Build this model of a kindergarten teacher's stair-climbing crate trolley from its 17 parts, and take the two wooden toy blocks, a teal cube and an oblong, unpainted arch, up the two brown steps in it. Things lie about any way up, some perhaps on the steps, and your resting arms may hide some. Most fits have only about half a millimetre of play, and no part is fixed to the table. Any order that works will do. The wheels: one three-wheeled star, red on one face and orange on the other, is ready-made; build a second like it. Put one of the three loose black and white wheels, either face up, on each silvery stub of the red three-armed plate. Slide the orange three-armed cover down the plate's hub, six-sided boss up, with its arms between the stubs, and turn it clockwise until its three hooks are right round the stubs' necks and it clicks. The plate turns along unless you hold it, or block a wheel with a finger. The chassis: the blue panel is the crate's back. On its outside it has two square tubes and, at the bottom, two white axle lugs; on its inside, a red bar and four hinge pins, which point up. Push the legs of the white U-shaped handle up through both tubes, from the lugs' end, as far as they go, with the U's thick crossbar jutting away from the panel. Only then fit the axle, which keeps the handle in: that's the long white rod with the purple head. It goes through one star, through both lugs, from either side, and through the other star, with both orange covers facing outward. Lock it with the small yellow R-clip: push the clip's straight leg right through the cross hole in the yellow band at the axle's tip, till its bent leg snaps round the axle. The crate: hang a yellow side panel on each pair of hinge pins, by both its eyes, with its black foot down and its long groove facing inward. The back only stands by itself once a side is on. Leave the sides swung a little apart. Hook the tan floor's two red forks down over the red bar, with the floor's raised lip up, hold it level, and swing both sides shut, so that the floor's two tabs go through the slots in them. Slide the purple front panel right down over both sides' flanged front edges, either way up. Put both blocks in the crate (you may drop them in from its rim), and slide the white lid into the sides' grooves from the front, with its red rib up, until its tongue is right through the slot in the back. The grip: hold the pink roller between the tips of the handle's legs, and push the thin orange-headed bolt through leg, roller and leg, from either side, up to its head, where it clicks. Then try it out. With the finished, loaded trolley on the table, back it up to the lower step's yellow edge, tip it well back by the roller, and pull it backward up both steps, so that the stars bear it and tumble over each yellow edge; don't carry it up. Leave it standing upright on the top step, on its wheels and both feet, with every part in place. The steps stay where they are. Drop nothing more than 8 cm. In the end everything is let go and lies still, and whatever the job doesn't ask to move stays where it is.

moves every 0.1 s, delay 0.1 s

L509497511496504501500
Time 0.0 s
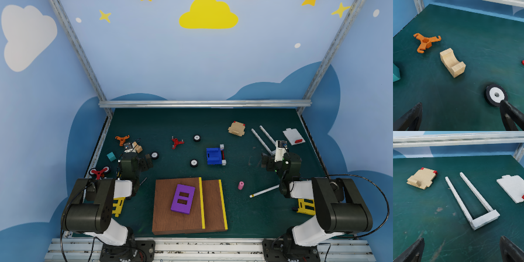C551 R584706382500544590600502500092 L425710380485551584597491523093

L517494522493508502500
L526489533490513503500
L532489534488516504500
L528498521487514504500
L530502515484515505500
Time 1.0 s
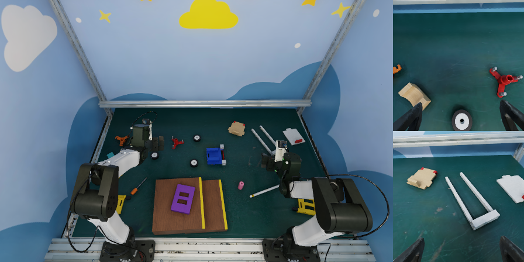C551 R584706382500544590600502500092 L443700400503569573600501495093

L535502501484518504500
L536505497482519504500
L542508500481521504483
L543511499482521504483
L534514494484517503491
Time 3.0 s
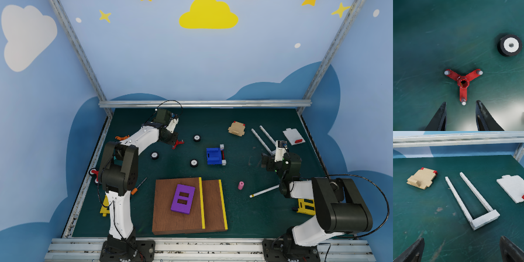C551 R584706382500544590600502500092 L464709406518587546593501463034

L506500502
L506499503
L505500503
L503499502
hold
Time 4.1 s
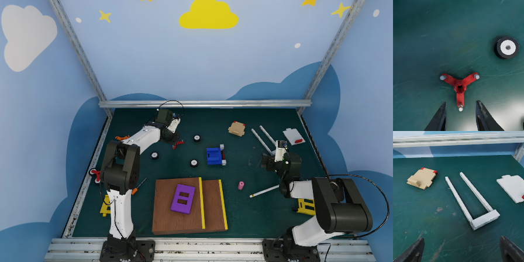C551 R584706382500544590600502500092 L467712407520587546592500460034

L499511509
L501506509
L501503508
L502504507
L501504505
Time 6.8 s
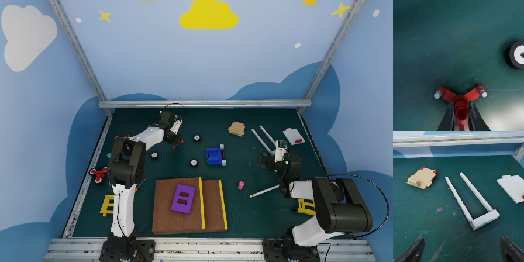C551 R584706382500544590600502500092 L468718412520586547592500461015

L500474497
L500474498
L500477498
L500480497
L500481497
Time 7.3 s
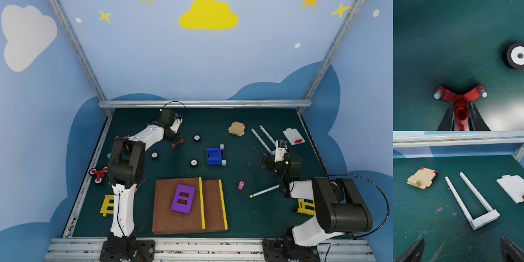C551 R584706382500544590600502500092 L468716411519587545592500461015

L501481498
L501481500
L501484501
L501490502
hold
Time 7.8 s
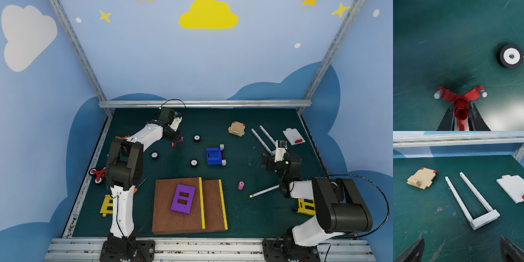C551 R584706382500544590600502500092 L468711411520586547592500461015

L500504499
L500505499
L500504499
L500504499
L500504499
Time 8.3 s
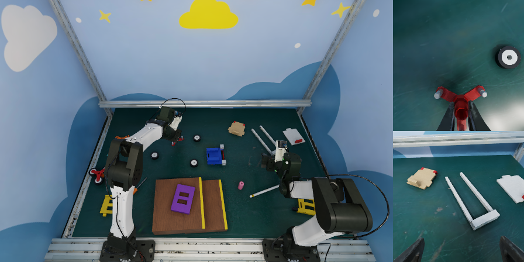C551 R584706382500544590600502500092 L468710411520586547592501460015

L500504499
L500504499
L500504499
L499504499
L500488494
L501472489500501500490
L501466476500503500490
L501460466502504499490
L500465462502504499490
L499481457500505499490
L500496456499505500490
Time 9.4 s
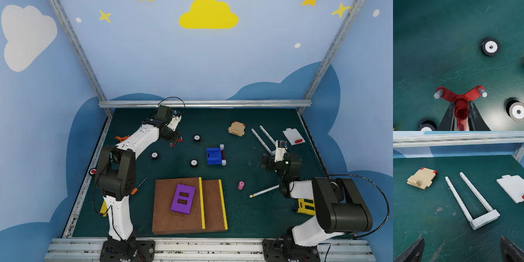C551 R584706382500544590600502500092 L468698400521585548590502457015

L500504452498506500490
L502501468500505499490
L502501474502505497490
L502505475504505497490
L501514466502505497490
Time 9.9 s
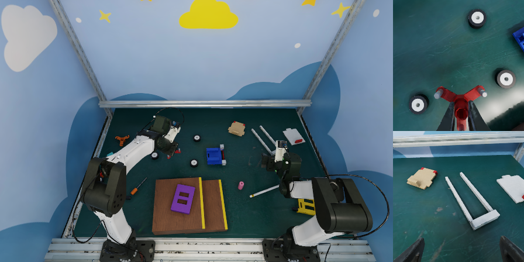C551 R584706382500544590600502500092 L466701385522588543588502452015

L503509476502504497490
L505511488504503496490
L505513497505503496490
L504519496504502496490
L505517497503502497490
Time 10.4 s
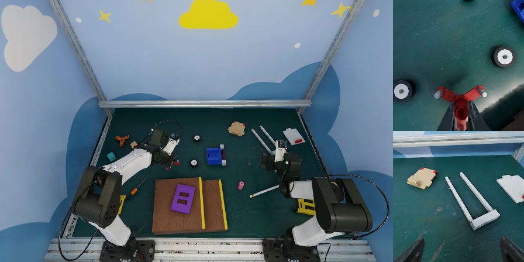C551 R584706382500544590600502500092 L465711374523588541586501449015

L506510501504502496490
L507508503504502497490
L506509504503502497490
L505511503502501497490
L504513502
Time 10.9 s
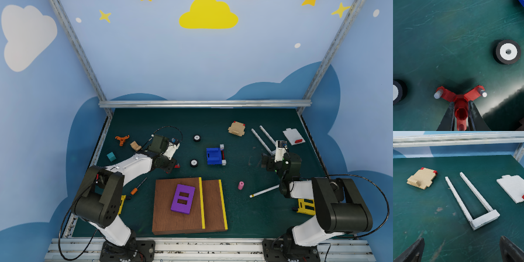C551 R584706382500544590600502500092 L465713373524587544586502449015

L503515501
L503514501
L503513501
L503513500
L503512500
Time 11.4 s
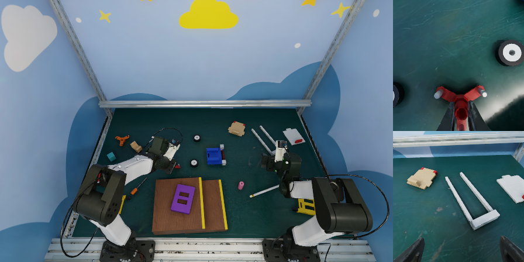C551 R584706382500544590600502500092 L465716374525586545586502449015

L503511499
L503509500
L503508499
L503508499
L503508498
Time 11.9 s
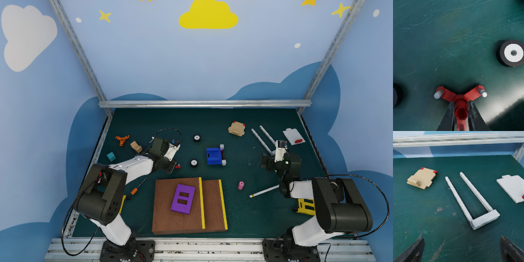C551 R584706382500544590600502500092 L466717374525586545586502449015

L502507498
L501504499
L501502500
L500502499
L499502499
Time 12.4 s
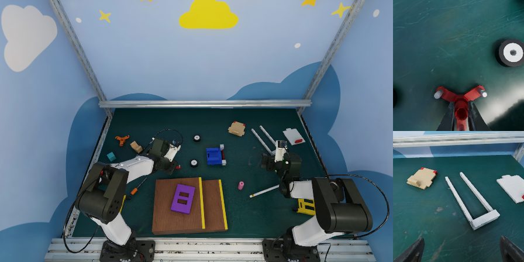C551 R584706382500544590600502500092 L466718374527585545585501448015

L499502499
L499502499
L499502498
L499502498
L499502498
L499502498
L500502498
L500501499
L500500500
L499500500500500500523
L500500500500500500523
L500500500500500500518
L501495503
L501493504
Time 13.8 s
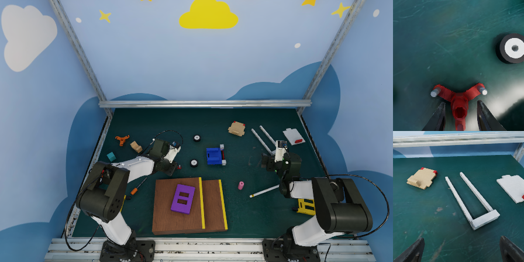C551 R584706382500544590600502500092 L466720373527586543585500447037

L501493504
L499490503
L497487502
L496483500
L496480497
L494475495
L493474493
L493481494
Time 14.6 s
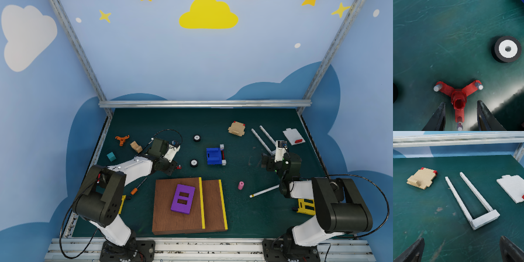C551 R584706382500544590600502500092 L466715372527586544585500448037

L495487496
L496493498
L497494499
L497493501
L497493501
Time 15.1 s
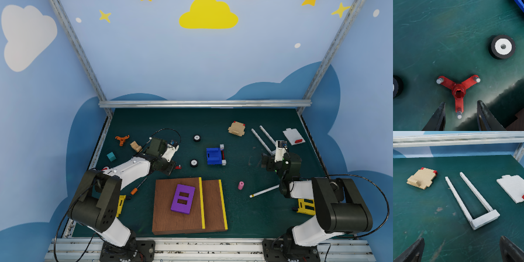C551 R584706382500544590600502500092 L465713370527586543585500448037

L498493502
L499493502
L501495502
L501497502
L500498502
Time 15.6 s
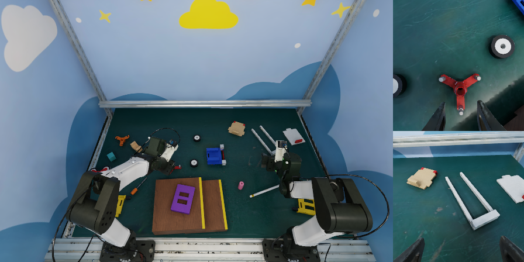C551 R584706382500544590600502500092 L464712370527586544585500448037

hold
hold
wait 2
L505488498498500501500
L510477496495501502500
L523475500492502503500
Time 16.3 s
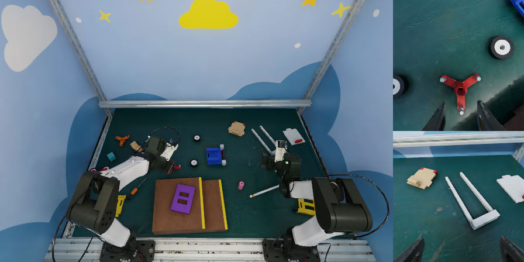C551 R584706382500544590600502500092 L464710371527586543585500447037

L533481502489502505500
L533496499486501507500
L532518496482499510500
L527529492481498511500
L526528493483498511500
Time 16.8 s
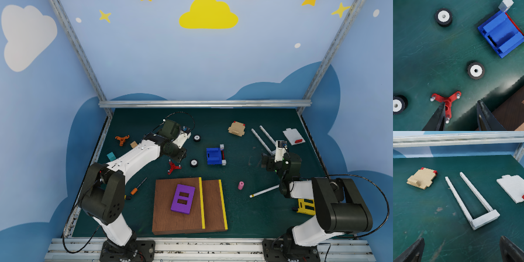C551 R584706382500544590600502500092 L481700377526590534581499442037

L520523494487498510500
L513523495490497508522
L507525495492497507522
L504528494493497507512
L504527495494497507500
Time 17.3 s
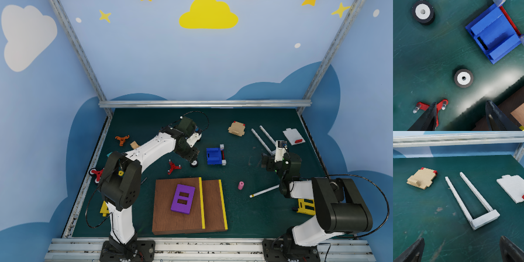C551 R584706382500544590600502500092 L488703377522594526581498442058

L505524496495498506500
L505521497496498505500
L504520497496498505500
L504521497496498505500
L504520497496498505500
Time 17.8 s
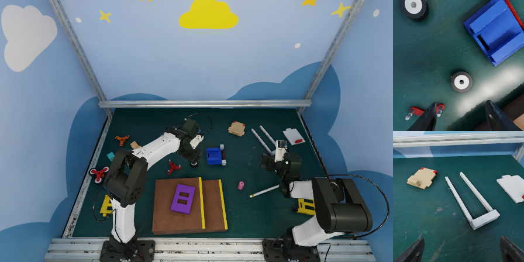C551 R584706382500544590600502500092 L490707377519595524581498442058

L503519496497498504500
L501516495497498504500
L500515495497498504500
L500515495497498504500
L500515495497498504500
L500515495497498504500
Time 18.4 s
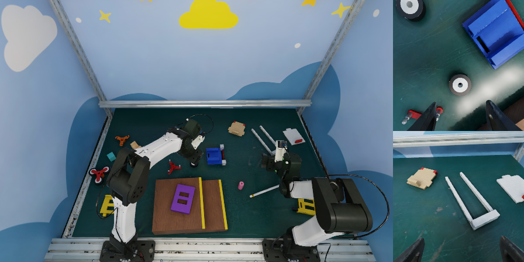C551 R584706382500544590600502500092 L491709378518596523582499442058

L499513496498499504500
L499509497498499503500
L498504498
L498502498
hold
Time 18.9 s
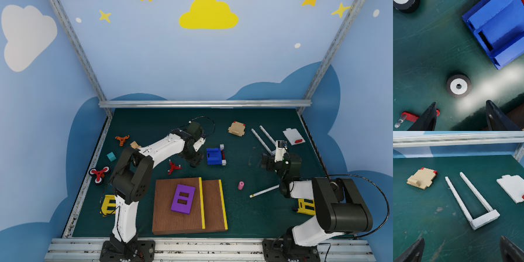C551 R584706382500544590600502500092 L491712377515596522582500443058

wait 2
L499506502
L499513504500502500500
L500519506
L501520507501503499500
L501518506501504499500
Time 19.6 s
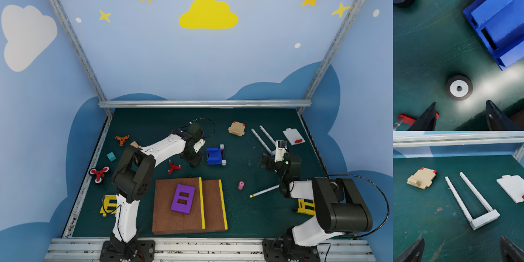C551 R584706382500544590600502500092 L491716377514597520582500443058

L501515506501503499500
L502512506502503499500
L502512506502502498500
L501509504502502498500
L501509503
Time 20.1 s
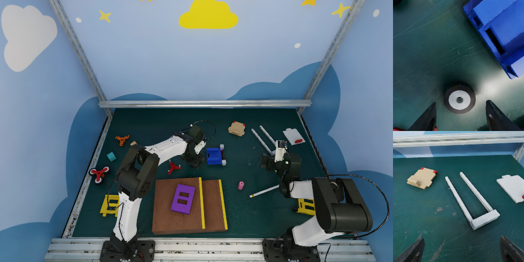C551 R584706382500544590600502500092 L492720378514597521582500442058

L502510503
L503511503
L502510502
L501507502
L500504502
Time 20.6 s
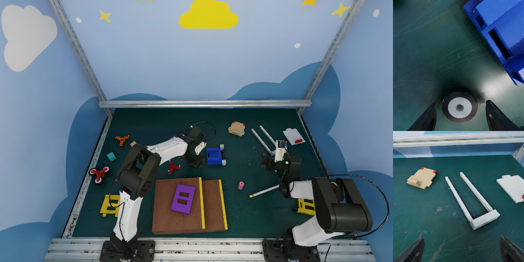C551 R584706382500544590600502500092 L492722379515597521582500442058

L500503502
L500504501
L500504501
L500503501
L501502500
hold
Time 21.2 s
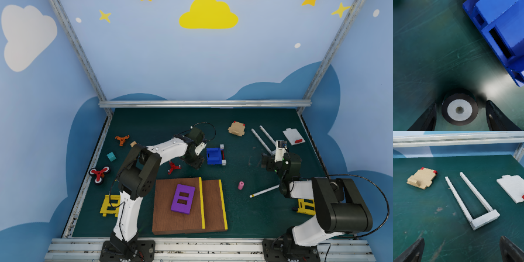C551 R584706382500544590600502500092 L492723379515596522581500441058

hold
hold
hold
L499500500499500500488
L499500500499500501488
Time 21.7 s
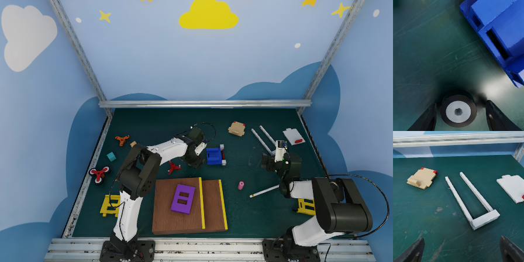C551 R584706382500544590600502500092 L493723379516596521580500440053

L499500500499500501493
hold
hold
hold
L499499500500500500460
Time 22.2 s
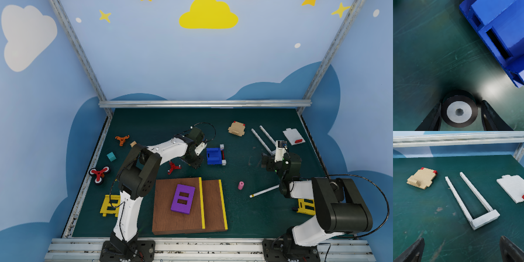C551 R584706382500544590600502500092 L493723379516596521580500440047

L499499500500500500460
L500500500500500500460
L500500500500500500460
L500499500500500500460
L500493500
L500486499
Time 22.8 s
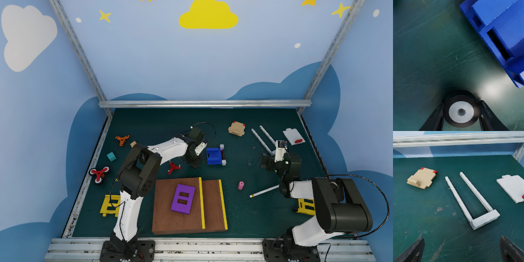C551 R584706382500544590600502500092 L493723379516597521580500440041

L500479500
L501473501
L502475502503500498490
L502479502503500498490
L502481502503500498490
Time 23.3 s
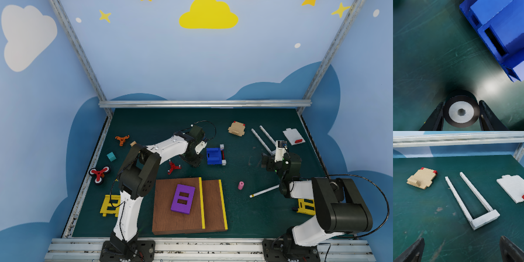C551 R584706382500544590600502500092 L492721378514597518580500440041

L502481503504500498490
L503481504504500497490
L503480505505500497490
L503482504504500497490
L503485504504500498490
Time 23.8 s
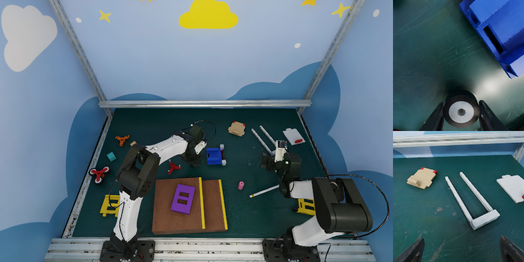C551 R584706382500544590600502500092 L492718378515597520580500440041

L502493502
hold
L500502500
L500502500
L500502500
L500502500
L500502500
L500502500
L500502500
L500502500
L500502500
L494488499500498500490
L487473498500496500490
L474468494500492500490
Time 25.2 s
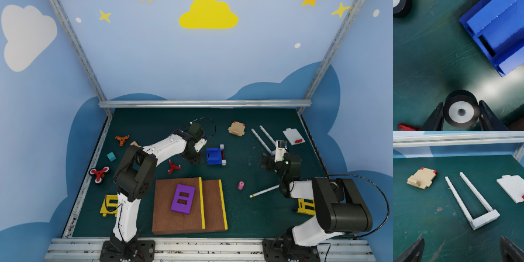C551 R584706382500544590600502500092 L492715378516596521580500440041

L463466491500488500490
L459472489499486500490
L455489482497485502490
L454502478495484502490
L453508475495484502490
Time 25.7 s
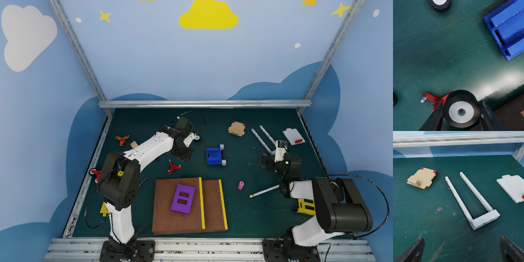C551 R584706382500544590600502500092 L479704375514596525588500452041

L466505483497487501490
L473507488499488501490
L479510491500490500490
L479515490499490500490
L480514493500490500490
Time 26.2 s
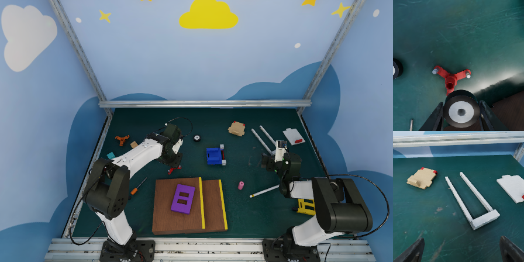C551 R584706382500544590600502500092 L467709368509597523593500464041

L484510497501492500490
L488506498502493499490
L491506500502495499490
L493507500501495499490
L495508500501496500490
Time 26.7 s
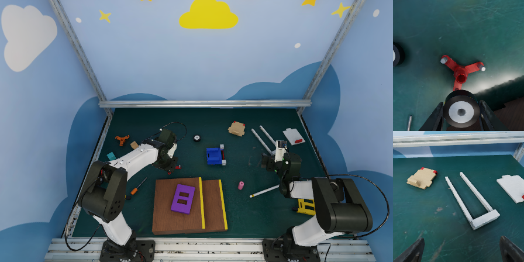C551 R584706382500544590600502500092 L463712367508597524595500469041

L495510500500496500490
L495511499500496500490
L495509499500497500490
L495508499499497500490
L496505500499497500490
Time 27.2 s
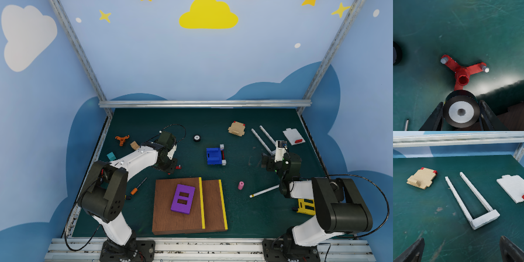C551 R584706382500544590600502500092 L463714366508596525595499470041

L496504500
L496504500
L496504500
L497504499
L498504499
L499504498
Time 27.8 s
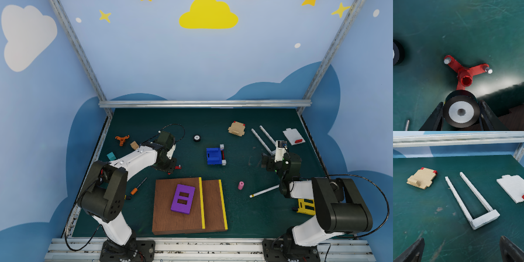C551 R584706382500544590600502500092 L462714367508596525596499472041

L499504498
L499504498
L499503499
L499503500
L499502500
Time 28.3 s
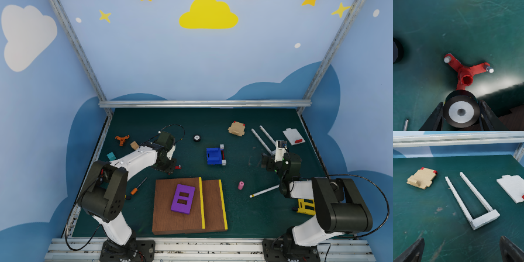C551 R584706382500544590600502500092 L462715366508597524596499472041

hold
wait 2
L501501500
L501502499
L501503499
L501504499
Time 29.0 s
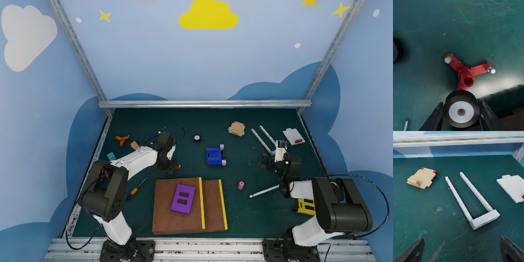C551 R584706382500544590600502500092 L462716366508597524596499472041

L502502500
L502501500
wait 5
L501501500
L500503500500500501490
L500504500
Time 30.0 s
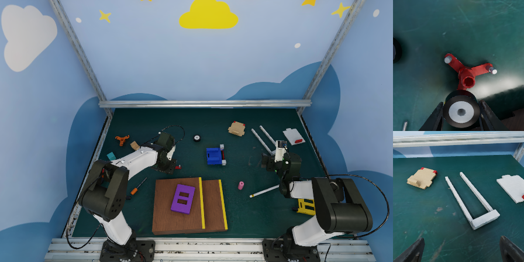C551 R584706382500544590600502500092 L462716367508597525596499473041

L500505500
L500504500
L501504500
L501504500
L501504500
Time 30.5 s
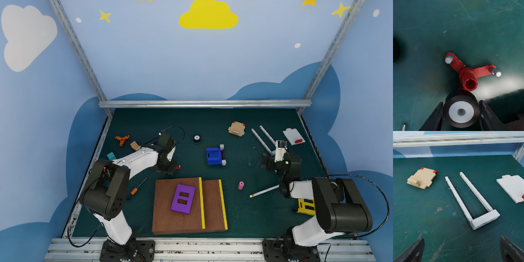C551 R584706382500544590600502500092 L461718366507597524596500473041

L501503501
L501503501
L501502501
hold
hold
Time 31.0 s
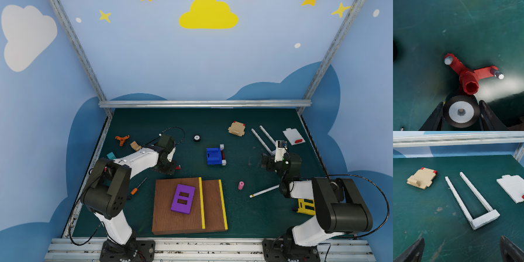C551 R584706382500544590600502500092 L461719367507597524596500473041

hold
L500502500
L499505500500502500490
L499507500500503500490
L499509500500504500490
L500507501501504500490
L501505501501503499490
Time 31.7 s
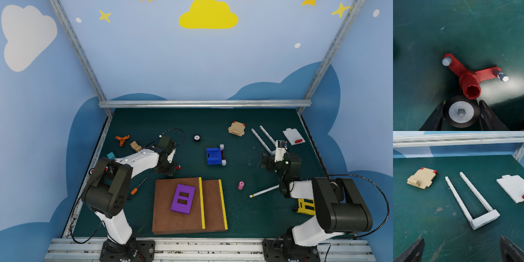C551 R584706382500544590600502500092 L461722366507597524596501472041

L501502502
L501501502
hold
hold
hold
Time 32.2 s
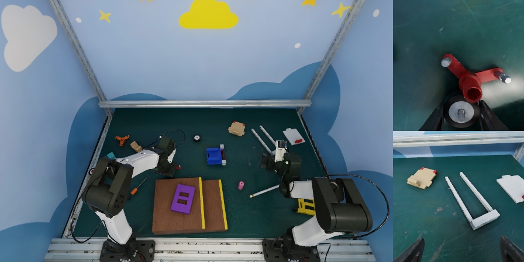C551 R584706382500544590600502500092 L461722367507596525596500472041

hold
L500501500499502500515
L500501500499501500515
L500501500499501500514
hold
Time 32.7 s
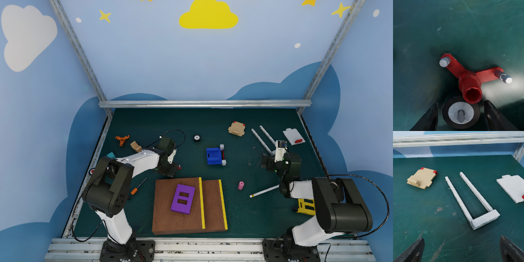C551 R584706382500544590600502500092 L461723366507597524595501470055

L500497501
L500497501
L501493499501499500500
L501489498
L501482496
L500475494
L498461496501498500500
